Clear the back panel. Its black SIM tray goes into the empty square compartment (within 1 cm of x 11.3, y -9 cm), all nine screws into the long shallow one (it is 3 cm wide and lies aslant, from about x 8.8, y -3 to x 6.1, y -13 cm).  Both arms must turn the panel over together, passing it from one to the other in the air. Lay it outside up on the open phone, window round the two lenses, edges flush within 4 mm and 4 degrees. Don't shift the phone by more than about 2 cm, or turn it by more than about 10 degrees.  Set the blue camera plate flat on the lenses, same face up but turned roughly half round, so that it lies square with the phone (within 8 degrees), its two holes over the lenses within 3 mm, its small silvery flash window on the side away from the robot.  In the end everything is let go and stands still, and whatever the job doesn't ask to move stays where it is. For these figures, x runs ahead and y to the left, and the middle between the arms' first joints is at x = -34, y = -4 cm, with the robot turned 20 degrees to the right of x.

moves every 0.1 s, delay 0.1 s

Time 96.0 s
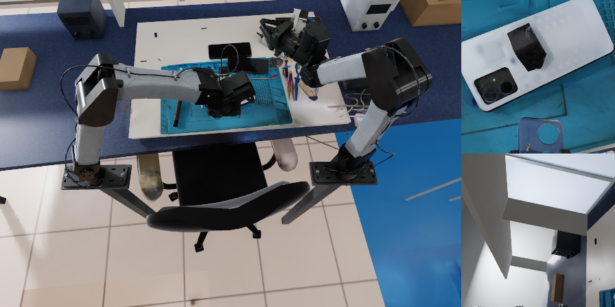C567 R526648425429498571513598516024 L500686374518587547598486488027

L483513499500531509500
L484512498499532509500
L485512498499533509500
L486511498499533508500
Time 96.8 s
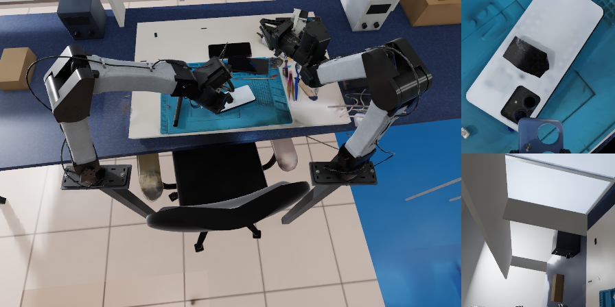C567 R526648425429498571513598516024 L493686377531588536580496441027

L489512494499533505500
L491511493498526504500
L492510492498525503500
L492510492498525503500
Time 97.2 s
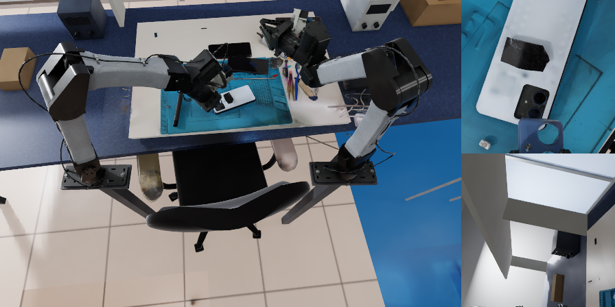C567 R526648425429498571513598516024 L490687378535589529563501422027

L492510492497520503500
L492510492497518503500
L492510491497518502500
L493509493497515501500
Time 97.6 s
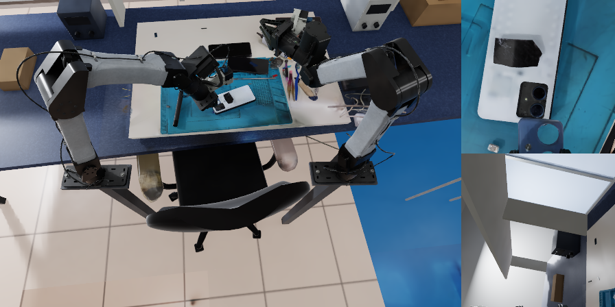C567 R526648425429498571513598516024 L489687378537590523549502413027

L494508493497513501500
L495508491496509501500
L496508491496507501500
L496508492496505500500
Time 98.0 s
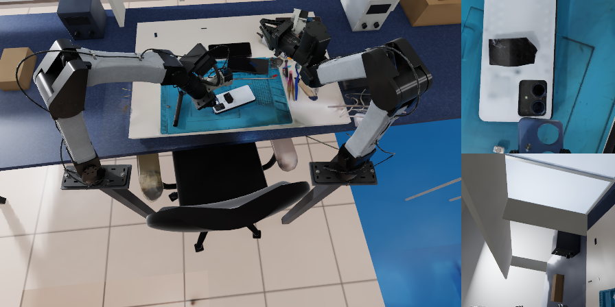C567 R526648425429498571513598516024 L488688378538590520541503409027

L497507493497504500500
L496507494497503500500
L498505495
L499503498
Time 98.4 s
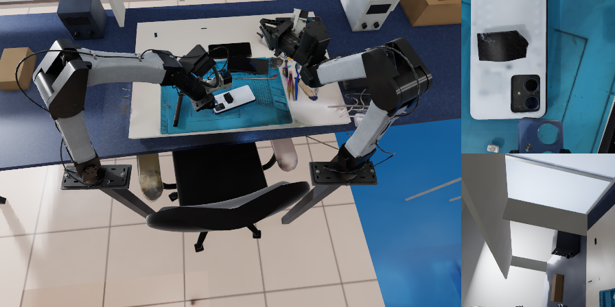C567 R526648425429498571513598516024 L487689377539591516537500407027

hold
hold
hold
L502501503
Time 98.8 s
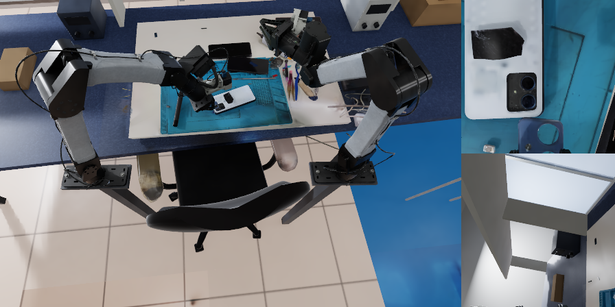C567 R526648425429498571513598516024 L487690376539591515537500407027

L504503505
L510507512
L515511517
L515511515
L515511514
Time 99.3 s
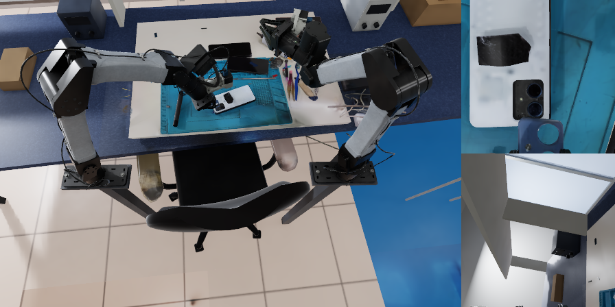C567 R526648425429498571513598516024 L488692379539591515537500407027

L516510513
L514507512
L510511508
L508511506
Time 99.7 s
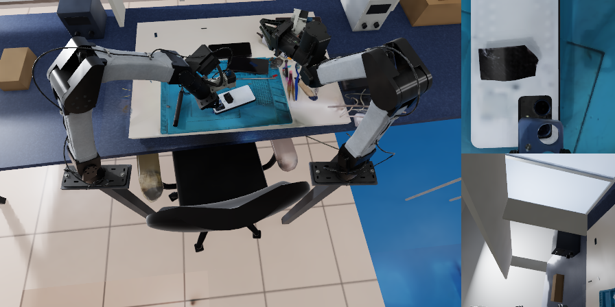C567 R526648425429498571513598516024 L490694381539591515537500407027

L507513505
L505513504
L503515502
L503517502
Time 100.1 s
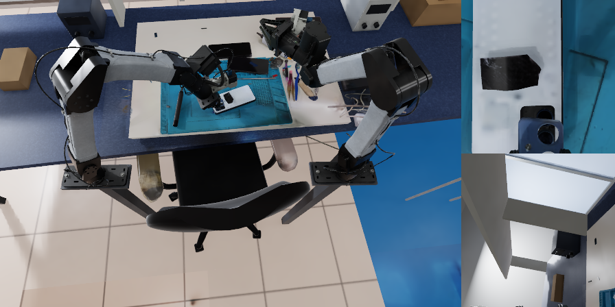C567 R526648425429498571513598516024 L492695382541590516537500407027

L502519502
L500520500498499503500
L499520499498499504500
L498518499498499504500
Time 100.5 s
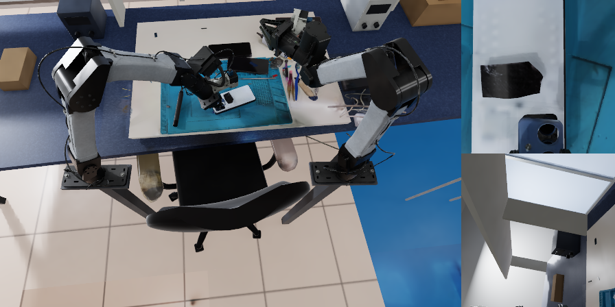C567 R526648425429498571513598516024 L493695383542589517537501407027

L498517499498499503500
L498516499498499503500
L498516498498499504500
L497516498498499504500
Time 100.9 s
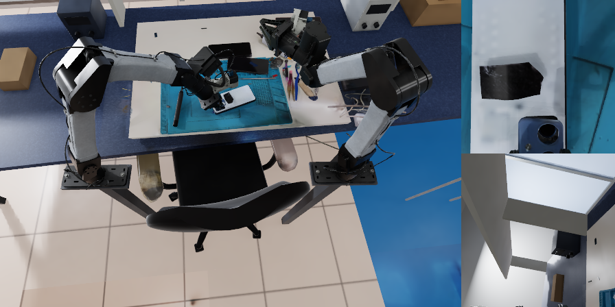C567 R526648425429498571513598516024 L493696383542589517537501407027

L498513499498500503500
L499507499
L500502500
hold
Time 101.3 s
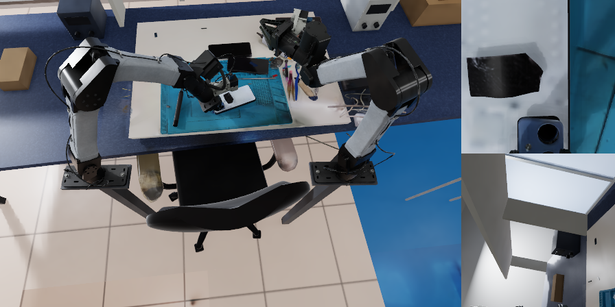C567 R526648425429498571513598516024 L492700383539591515537500407027

hold
hold
L501499501500500500514
L501499501501500500509
L501498501
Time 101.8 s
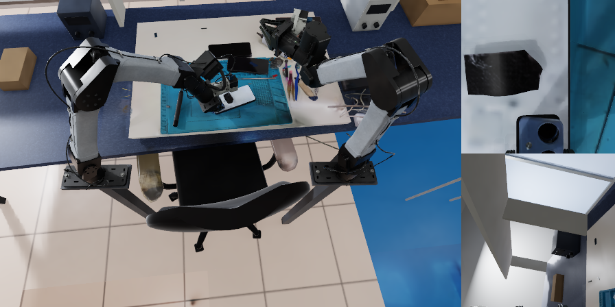C567 R526648425429498571513598516024 L492701383539591515537500407037

L501498501
L502498501
L502498501
L501498501
L502491502501500498500
L504485502502500496500
L505474503503500494500
L507464503505500492500
L507456504506500491500
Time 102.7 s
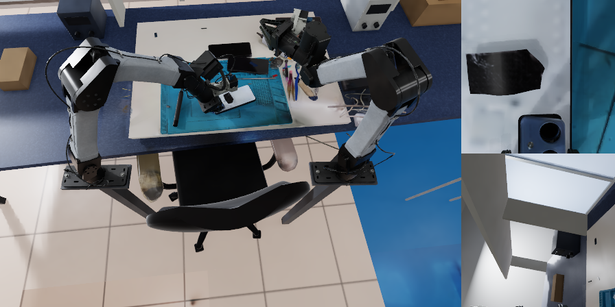C567 R526648425429498571513598516024 L492700383539591516537500407036

L507454503506500491500
L502460502504500493515
L498465500502500496515
L493464497501500498539
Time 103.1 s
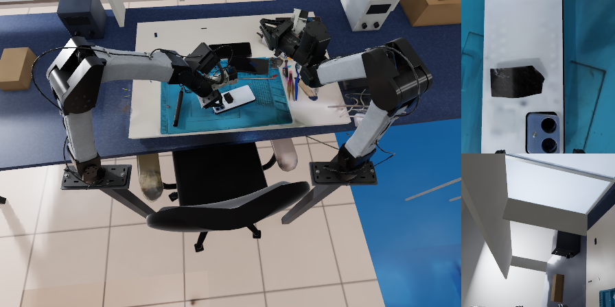C567 R526648425429498571513598516024 L492691383543588519537502407046

L491461496500500499532
L490460497500500499526
L492462499500500499512
L494471501500500499506
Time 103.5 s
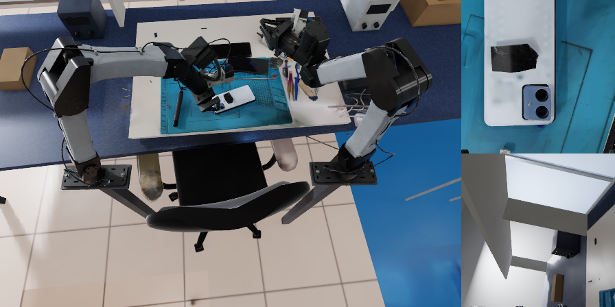C567 R526648425429498571513598516024 L488685380538591515537500407089

L497478502
L499482502501501497500
L500482502501501497500
L501482502502501496500
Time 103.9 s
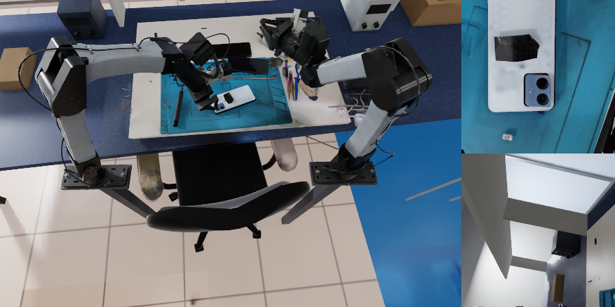C567 R526648425429498571513598516024 L486683380536592514538499407092

L503482503502501496500
L503483502502501496500
L503483503502501496500
L502485502502501496500
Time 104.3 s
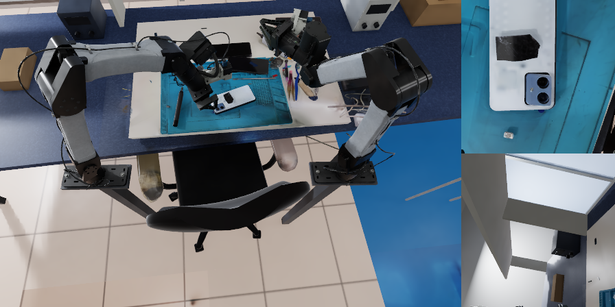C567 R526648425429498571513598516024 L486681380536592515538500407092

L501489501501501497500
L501495499
hold
hold
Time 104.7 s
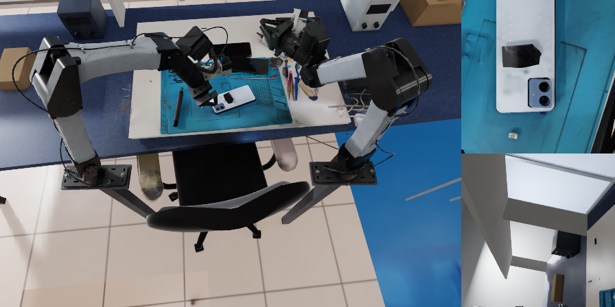C567 R526648425429498571513598516024 L487678381539591516537500407092

hold
hold
hold
hold
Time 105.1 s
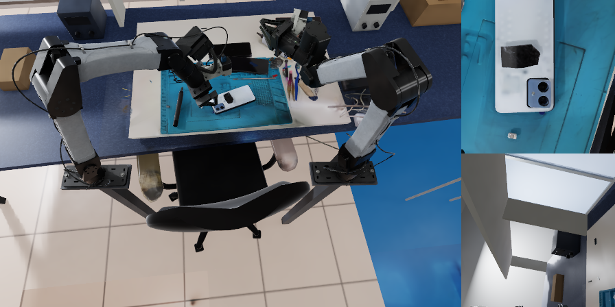C567 R526648425429498571513598516024 L487678380539591515537500407092

hold
hold
hold
hold
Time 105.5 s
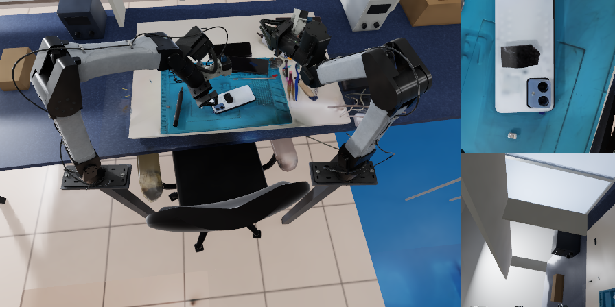C567 R526648425429498571513598516024 L487678380539591515537500407092

hold
hold
hold
hold
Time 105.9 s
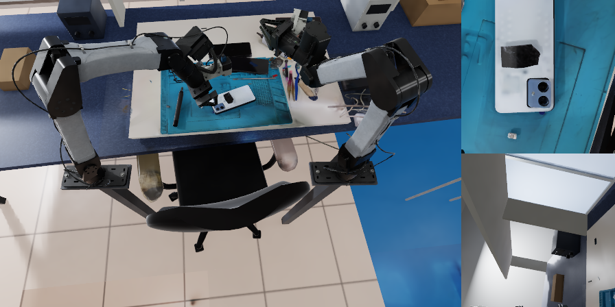C567 R526648425429498571513598516024 L487678380539591515537500407092

done
